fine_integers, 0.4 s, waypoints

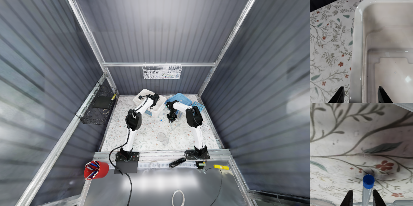R 322 -111 24, -30 9 -95, 6 -99 -12, 25. L 449 188 159, 39 60 -70, 84 -54 0, 43. Camera -121 68 902, 63 -1 -77, -2 -100 0
32221,-11053,2354,-29991,-1213,4603,2543,44878,18798,15877,-22744,-12433,-9637,4284

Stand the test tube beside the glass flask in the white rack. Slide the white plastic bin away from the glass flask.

32071,-11371,1694,-30046,-1058,4725,2532,44577,19096,16269,-22705,-12483,-9627,4262
